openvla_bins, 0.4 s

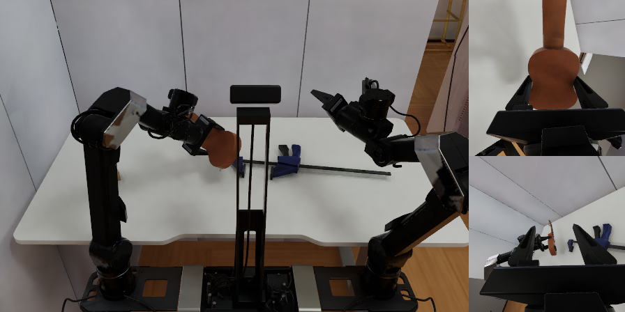R 221 -141 1080, -52 -50 69, 54 43 73, 70. L -58 -44 1229, 59 18 79, 53 -82 -21, 79. Camera 822, 0 -80 -60

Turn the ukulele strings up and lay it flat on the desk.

94 113 150 110 96 139 185 140 120 116 138 157 107 100
